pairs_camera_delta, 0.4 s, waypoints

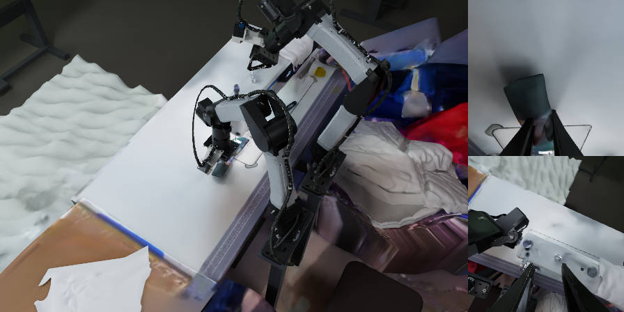R 53 -276 1175, -54 34 77, 15 -86 49, 42. L -42 16 1354, -2 61 79, -84 -44 32, 25. Camera 1097, 0 -61 -79

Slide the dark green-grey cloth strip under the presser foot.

R: position x=+0 y=+0 z=+0 rotation rx=-0.2 ry=-0.4 rz=-0.3 grip=-1 | L: position x=+6 y=+1 z=+2 rotation rx=+0.0 ry=+0.9 rz=-0.8 grip=-25
